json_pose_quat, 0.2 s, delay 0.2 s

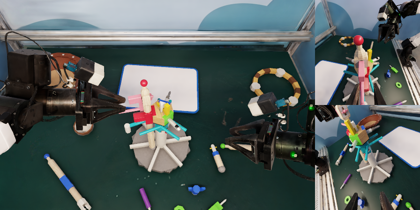R 234 -175 212, 38 82 -43, 79 -53 -30, 31. L 288 90 270, 11 -97 -24, -99 -13 8, 24. Camera 4 10 703, 54 -1 -84, -1 -100 1
{"right": {"position": [0.234, -0.175, 0.212], "rotation": [0.358, -0.781, -0.327, -0.393], "gripper": 0.031}, "left": {"position": [0.288, 0.090, 0.270], "rotation": [0.430, 0.608, -0.499, 0.443], "gripper": 0.024}}

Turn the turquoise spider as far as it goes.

{"right": {"rotation": [0.357, -0.781, -0.328, -0.394], "gripper": 0.032}, "left": {"position": [0.291, 0.092, 0.277], "rotation": [0.414, 0.605, -0.503, 0.458], "gripper": 0.023}}
